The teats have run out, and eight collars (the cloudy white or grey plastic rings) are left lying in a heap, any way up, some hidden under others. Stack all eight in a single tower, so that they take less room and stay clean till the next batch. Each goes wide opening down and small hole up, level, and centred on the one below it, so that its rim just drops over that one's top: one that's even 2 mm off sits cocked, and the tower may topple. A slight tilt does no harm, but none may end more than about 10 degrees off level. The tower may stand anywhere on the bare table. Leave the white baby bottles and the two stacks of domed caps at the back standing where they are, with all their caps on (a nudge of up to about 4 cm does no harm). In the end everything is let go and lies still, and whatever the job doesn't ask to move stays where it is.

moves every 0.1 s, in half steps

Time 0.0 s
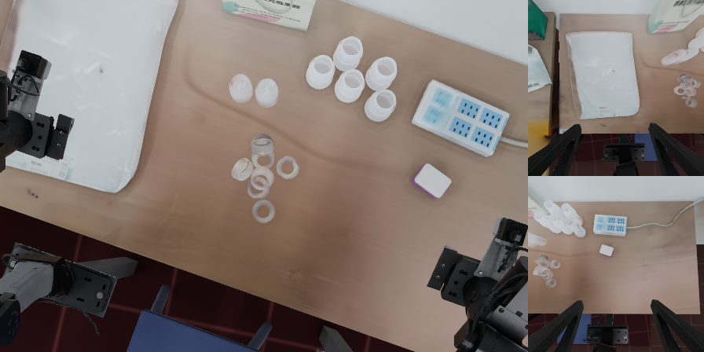C585 R584781241516588545594500467092 L415783298515590540594499467092

L507504497500508502476
L515508493499516504476
L528518488500530508487
L543524481498544511500
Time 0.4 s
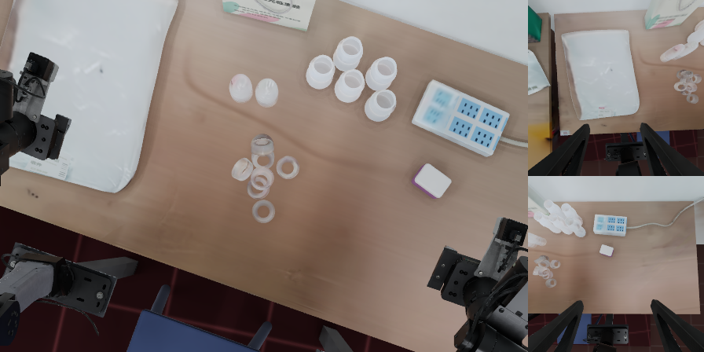C585 R584781241516588545594500467092 L418785297516591538592500460069

L555530477498552513500
L558528474503554514500
L564530473503556514500
L566530471505556513500
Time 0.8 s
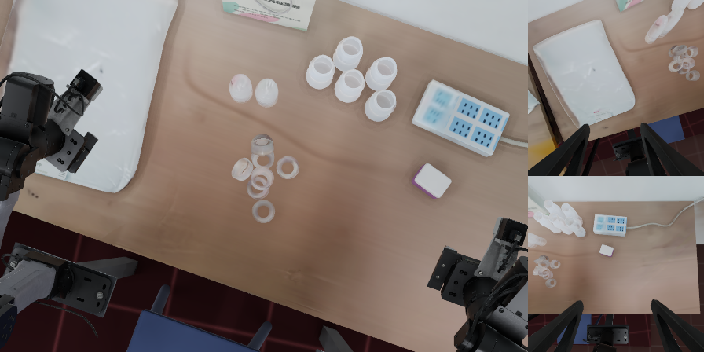C585 R584781241516588545594500467092 L426791294519594530579503439069

L568528471507554513500
L568532471507552513500
L545518479508536509500
L545520481508534509500
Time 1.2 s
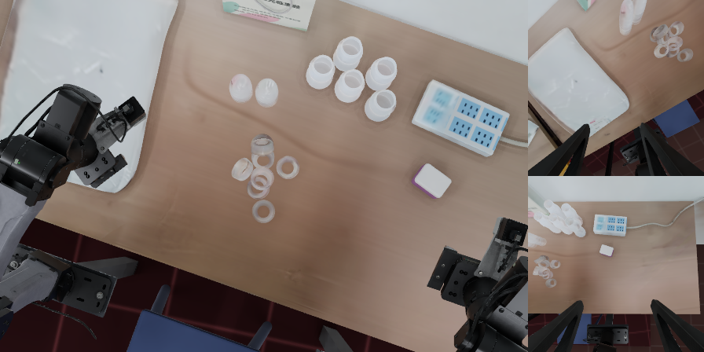C585 R584781241516588545594500467092 L438798288521595523559507419069

L551524480506536509500
L547522481503534507500
L553528479502536508500
L557536481502536510500
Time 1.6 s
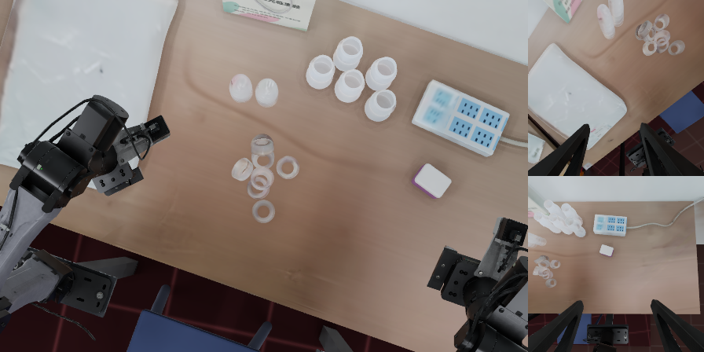C585 R584781241516588545594500467092 L447801284522595521542510410069

L551538482500532510500
L557540479500536512500
L559540480500536512500
L553538481502534510500
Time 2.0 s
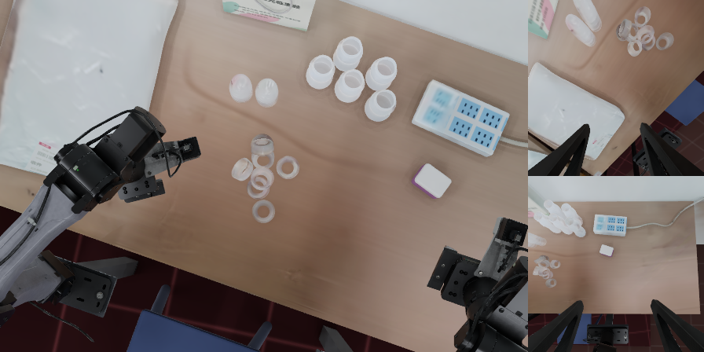C585 R584781241516588545594500467092 L456807280521596516524511404069

L559542476500536510500
L559542476500536512500
L555536479500534510500
L559540478500536510500
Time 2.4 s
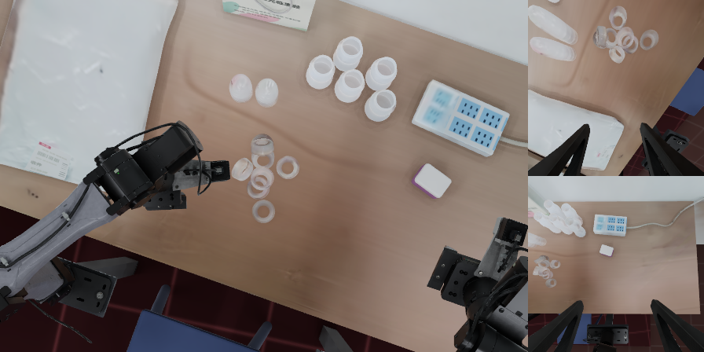C585 R584781241516588545594500467092 L466814276518598511506511401069

L561536480502538510500
L555528481502534508500
L561528480502538508500
L568524483502540508500
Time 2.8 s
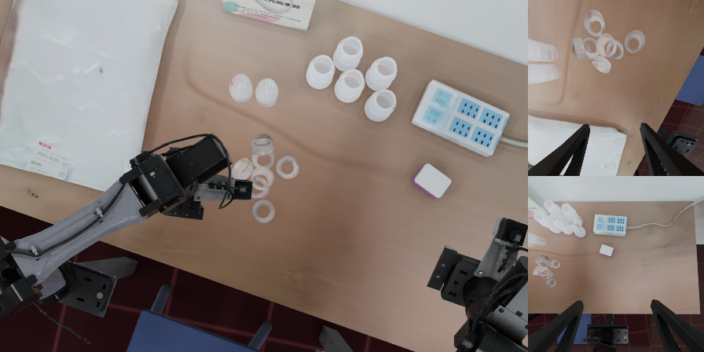C585 R584781241516588545594500467092 L474821272514599507487509401069

L560516486503536506500
L564522482502540508500
L561526478502544508500
L550518484501536506500
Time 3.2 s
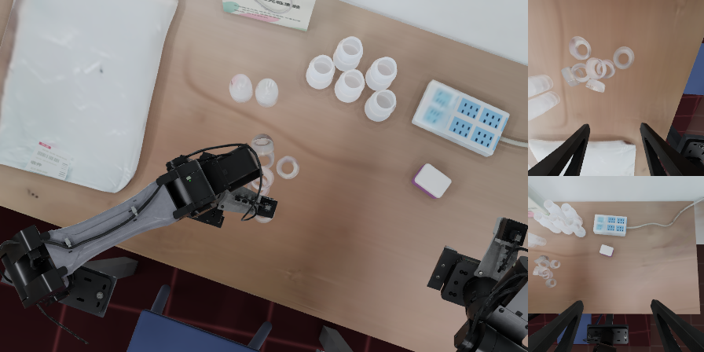C585 R584781241516588545594500467092 L484826269512599504468508406069

L551526478500540510500
L555530477500544510500
L562538476498550513500
L552544472499548515500
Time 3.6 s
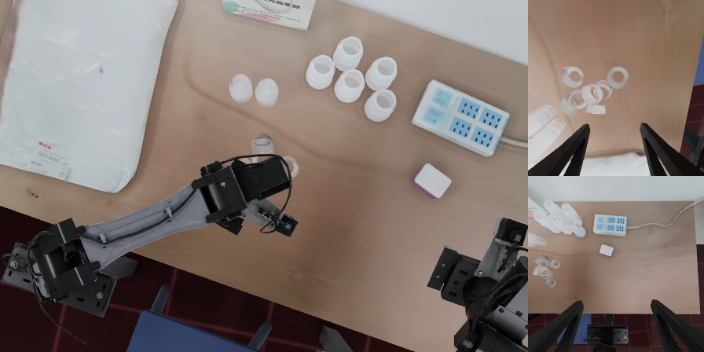C585 R584781241516588545594500467092 L492831267509600503451507413069

L537536479498540513500
L527526482498536513500
L522520488498532511500
L518518486498530511500
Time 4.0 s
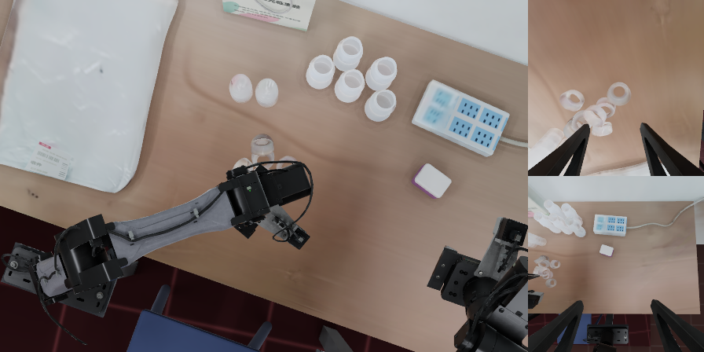C585 R584781241516588545594500467092 L500837264507600501435505424069

L505520485496526513500
L501518484496524513500
L497512486498518513500
L495510487496516513500
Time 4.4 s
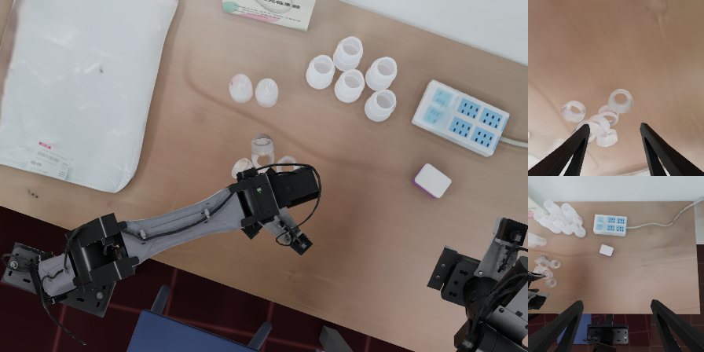C585 R584781241516588545594500467092 L502839264505600501428504430069

L497510486497518515500
L497514484497518515500
L493514483497518515500
L485512485497512515500
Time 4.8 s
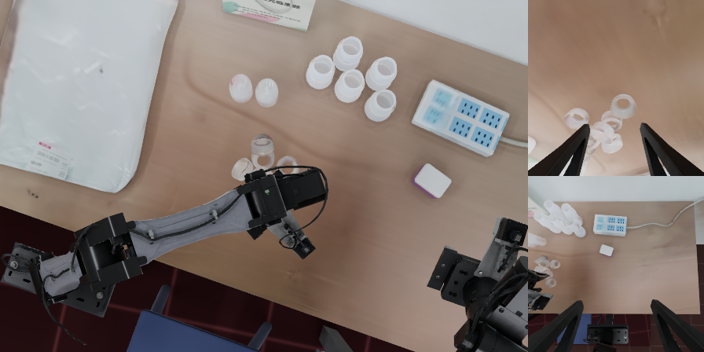C585 R584781241516588545594500467092 L505841263504600500424504435069

L483506487496508513500
L482502491496506513500
L482502491496506513500
L482502491496504513500
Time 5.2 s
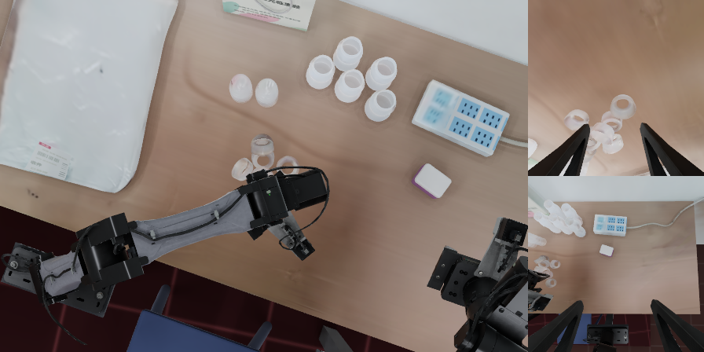C585 R584781241516588545594500467092 L504841263503600500423503437069

L482504491496504511500
L484504491498502511500
L491502494499502506500
L497500496
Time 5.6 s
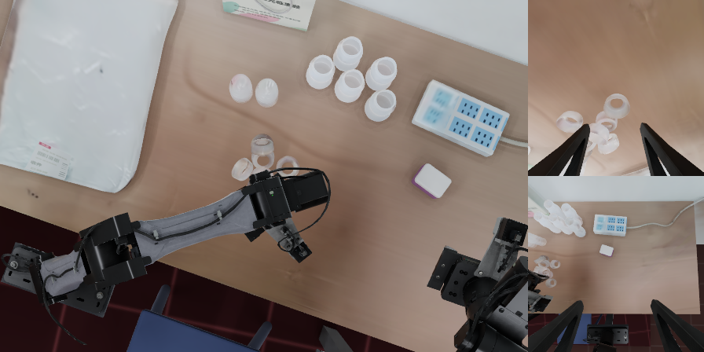C585 R584781241516588545594500467092 L503841262499600499422498438069

hold
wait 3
L502514500
L502526498
L502536498
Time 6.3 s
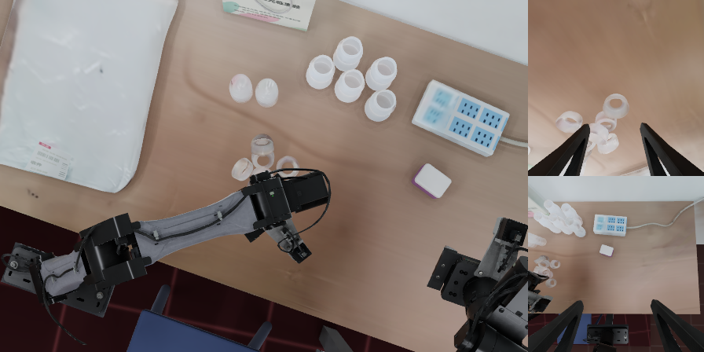C585 R584781241516588545594500467092 L502842261498600499422498438069

L501546496
L504546497500498498500
L506536497
L508530498
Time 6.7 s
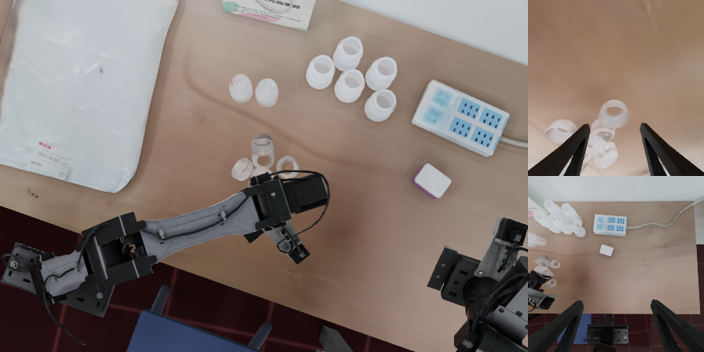C585 R584781241516588545594500467092 L502846261497600499421497438069

L508530498
L506532497
L503532495
L501530496
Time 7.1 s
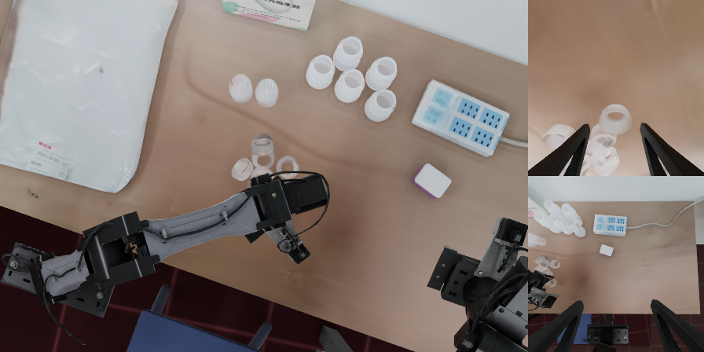C585 R584781241516588545594500467092 L502848261498600499421498438069

L502528498
L502524498
L502520498
L502518498
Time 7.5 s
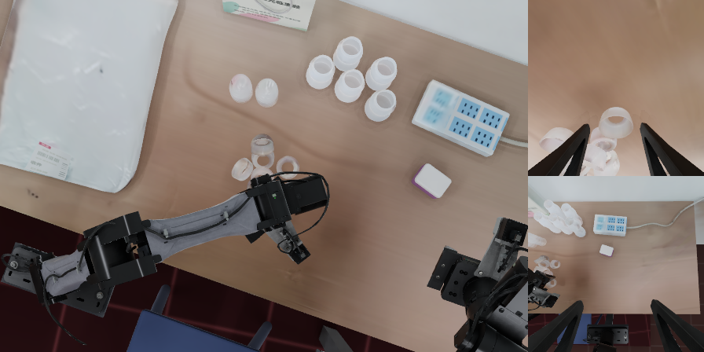C585 R584781241516588545594500467092 L503850261498600499421498439069

L500516498
L500514498
L504506497
L504502499
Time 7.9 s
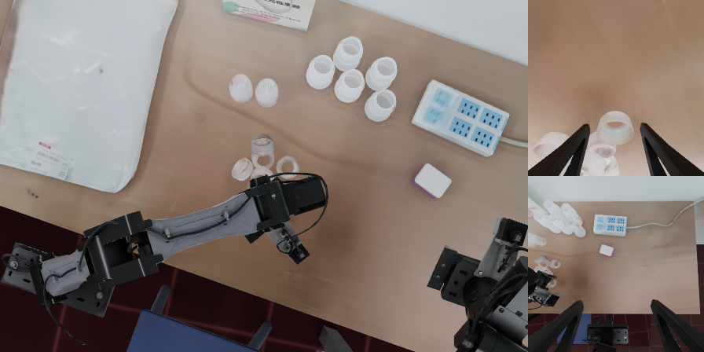C585 R584781241516588545594500467092 L502851261499600499421498438069

hold
hold
hold
hold
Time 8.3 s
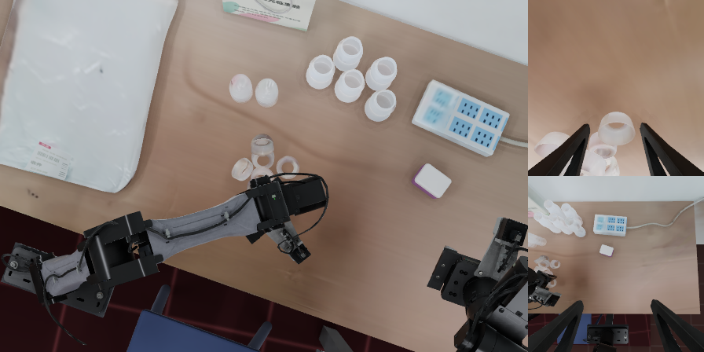C585 R584781241516588545594500467092 L503851261499600499422499438069

L498500498500500500464
L498500498500500500464
L498500498500500500481
L498500498500500500490
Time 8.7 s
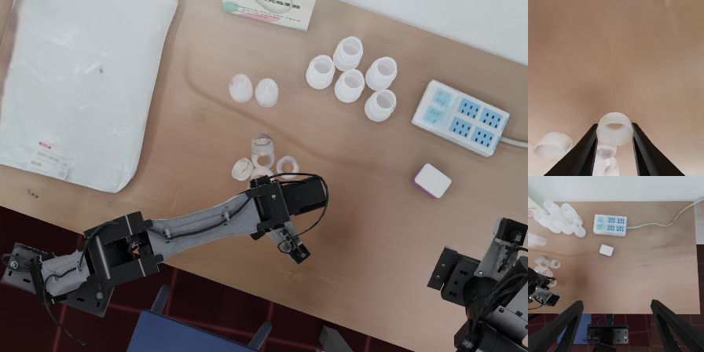C585 R584781241516588545594500467092 L503852261499600499422499438044

L500498498500500498490
L500500498500500498490
R494518499501498506500 L500490498
R486534501500496512500 L499482496
R469556500505494526500 L500458490495498493490
R456558504510492533500 L501436484491496487490
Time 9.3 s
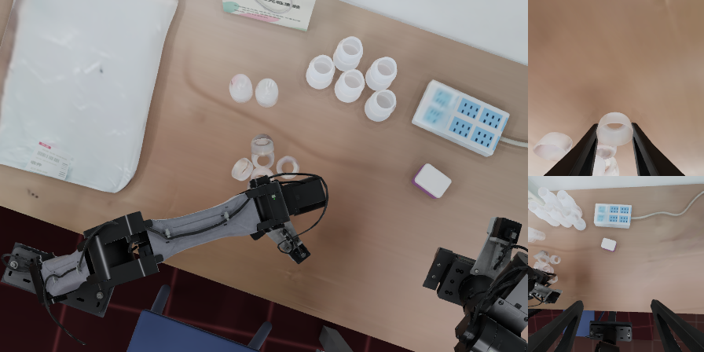C585 R582790240508591541594507467092 L503851261499600499422499437044

R462534505513492526500 L501436484491496487490
R453508511518490527500 L498410480483494477490
R448492514518490531500 L495392476475492468490
R432490509518490539500 L493386475470488459490
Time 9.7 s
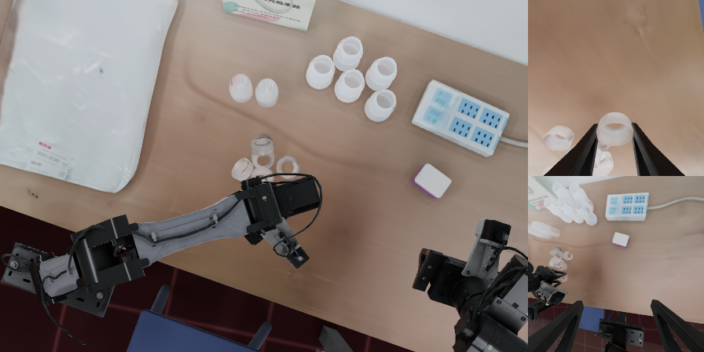C585 R576794240494589545593521470092 L502844257507599491423500436044

R421488503515488544500 L498388478468486453490
R410486497512490549500 L502398481468486449490
R401486493508490551500 L511404482467486447490
R394486488506490554480 L517404480467488445490
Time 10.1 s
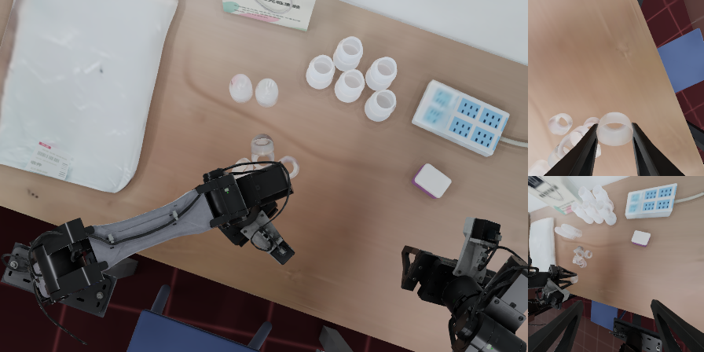C585 R568793242477584549589539475088 L499835254524594478429501429044

R387486487505488556480 L519398480467488443490
R385484486505488556489 L521390480468488441490
R383482484505488558500 L519386480468488439490
R385480484505488558500 L517382480468488439490
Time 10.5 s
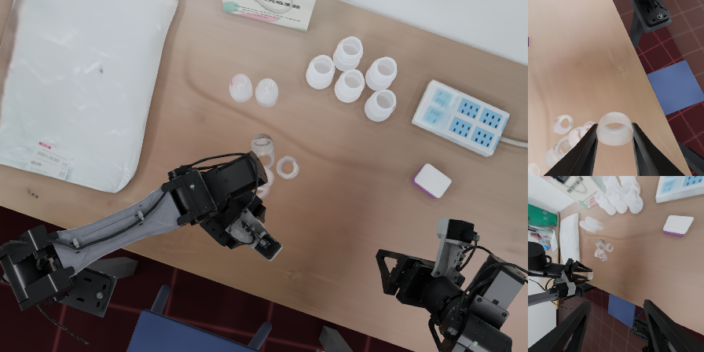C585 R554793241456576549579558481073 L498826251544583466436503423044

R385476486505488558500 L517380480468488439490
R390474491507490556500 L517378480470488439490
R393470494509490555500 L515376481470488439490
R400468497511492555500 L513376483469488437490
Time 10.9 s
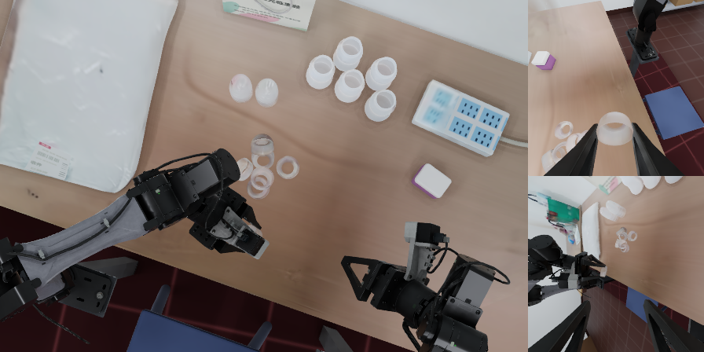C585 R539793239438563546564575484073 L497816247563566459444502417044

R404466500511492555500 L513374485469490437490
R409466501511490555500 L512374488471490436490
R411464503511490555500 L512372488473490436490
R413462505513490555500 L510372490473490436490
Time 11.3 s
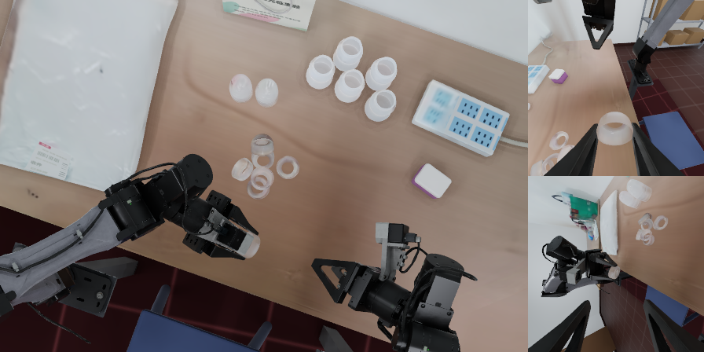C585 R525794239424547545546588487073 L496808244578545456452498412044

R414460507513490555500 L508372490475490434490
R414454511515490554500 L507372495477488433490
R419452514514490552500 L504374497479488435490
R441448513514492540500 L504380499489492443490
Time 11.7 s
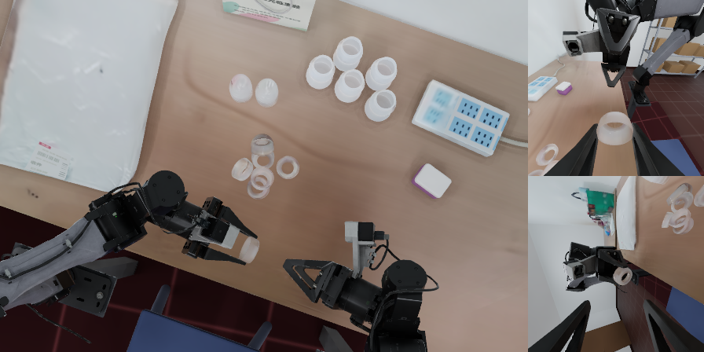C585 R512795239414528542526596489073 L497803243588522459460490409044

R452444513515492536500 L502386500496496448490
R458444512516492531500 L500396498501498455490
R456458504516492530500 L496410499503498461490
R464462503515492526500 L493422497505498464490
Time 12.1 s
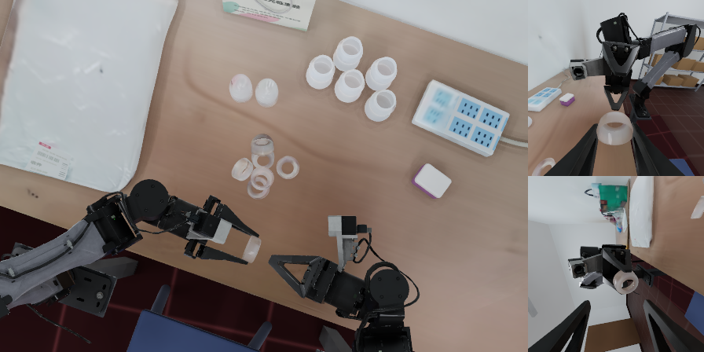C585 R506792240410516541513599491073 L497797243591510460461490408044

R473464505514496522500 L494432499506498470490
R477466509514498518500 L496438499509498474490
R479472508511498514500 L496444501510498478490
R479476508511500512500 L496448501510498480490
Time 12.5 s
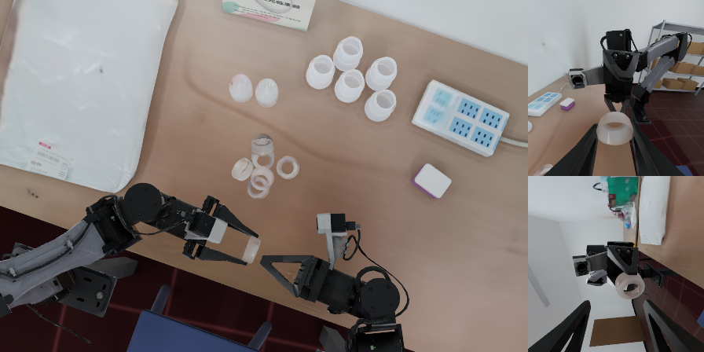C585 R502789241408506538504600494073 L497794243592505460461491408044

R485480507510500510500 L496452499511498482490
R487484507510502508500 L496456499511498484490
R489486508507502505500 L496464501509498486490
R493488505507502503500 L500476502506498491490
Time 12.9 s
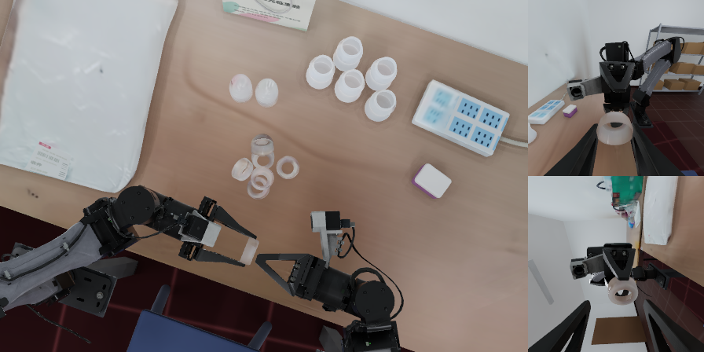C585 R500789241407503538501600495073 L497789243592500460460496408044

R494490503507502503500 L502488502
R498488502507502503500 L503494504
R498490502506502501500 L503496504
R498492502506502501500 L503496504
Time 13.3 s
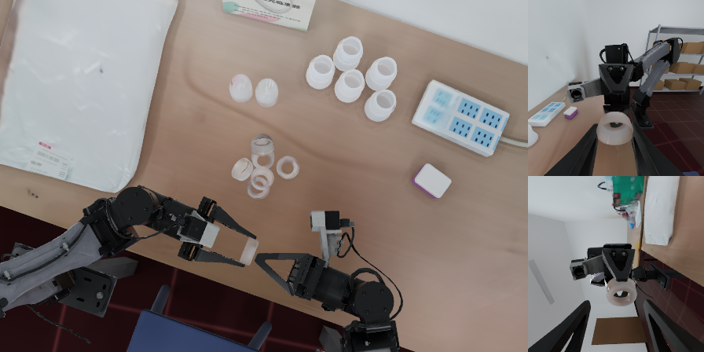C585 R500788242408502538501600495073 L497789243592499460460497408044

R498494502 L503496504
R498494500 L502496502
R498496500 L502496502
hold
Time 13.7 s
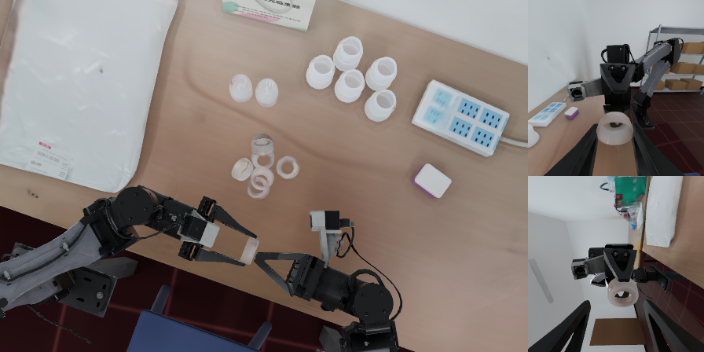C585 R500787242408501539500600497073 L497788243592499461461498408044

hold
hold
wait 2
R495504505
R492508512
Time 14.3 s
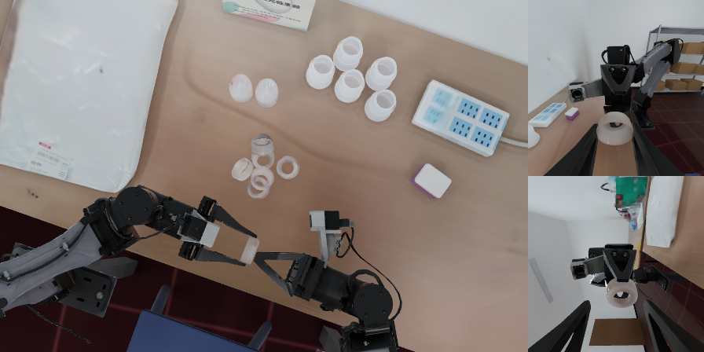C585 R499787242408501539500600498073 L497788243592499461461498408044

R492510512
R492506514
R492502512
R490500512
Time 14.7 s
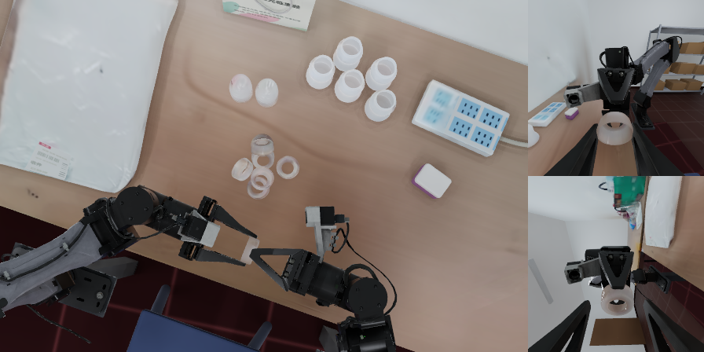C585 R498789244408502538500600497073 L497788243592499461461497408044

R490498510
R490494510
R493492507
R497492507
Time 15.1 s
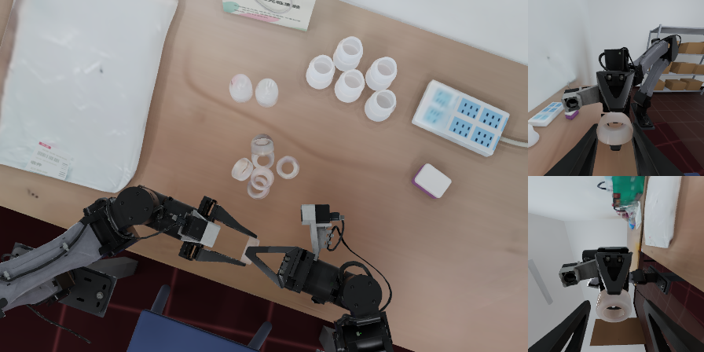C585 R496790244408502538501600496073 L497788243592499461461498408044

R499490506
R499490506
R499490504
R499490504
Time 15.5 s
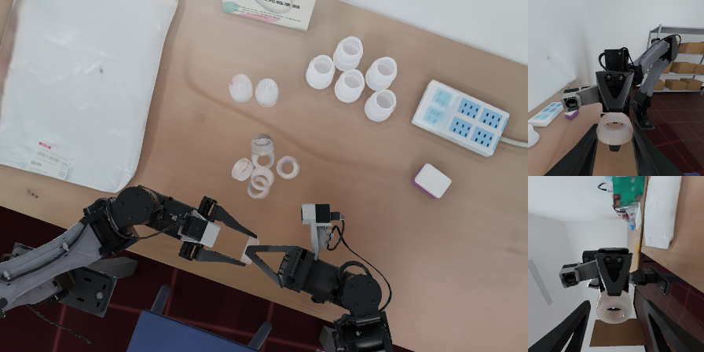C585 R496790245408502539501600497073 L497788243592499461461498408044

R499490504
R498490502
R500490502
R500488502
R500488502
R500490502
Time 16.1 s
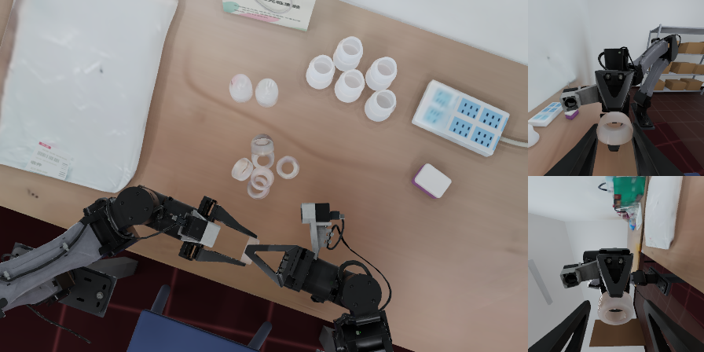C585 R496790245408502539501600497073 L497788243592499461461498408044

R500494502
hold
hold
hold
hold
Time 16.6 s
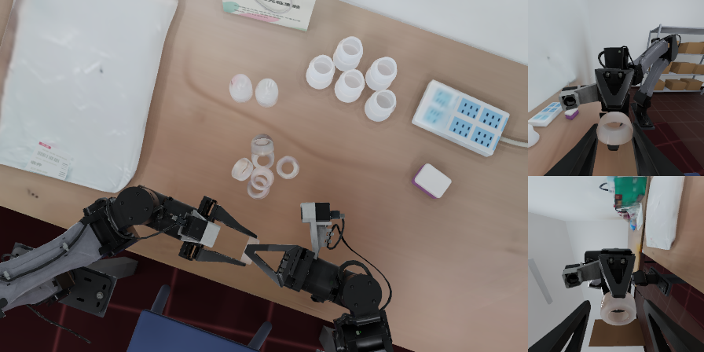C585 R496789245408501539500600498073 L497788243592499461461498408044

R500500500500500500460
R500500500500500500460
R500500500500500500479
R500500500500500500490
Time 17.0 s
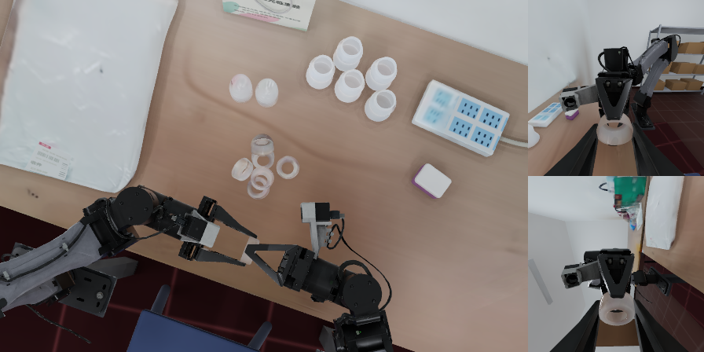C585 R496789245408501539500600497044 L497788243592499461461498408044

R500500500500500500490
R500500500500500500490
L500502500500500500527
L500502500500500500527
R506500497 L496502501500500500518
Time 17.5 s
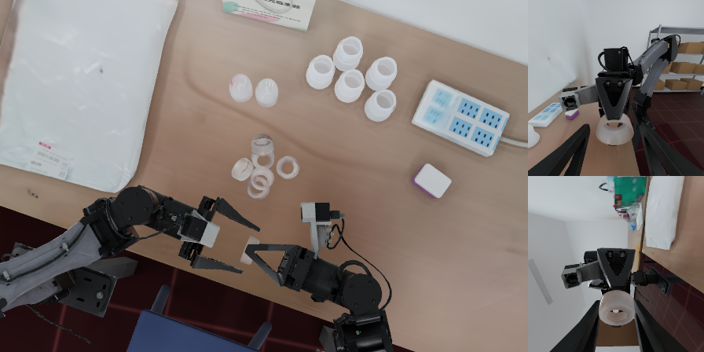C585 R496789245408501539500600498044 L497788243592499461461498408069

R509500496 L493502503
R525506491498498492490 L485502507
R540512486495496485490 L477502509
R557528479492492469490 L472512516500500508500
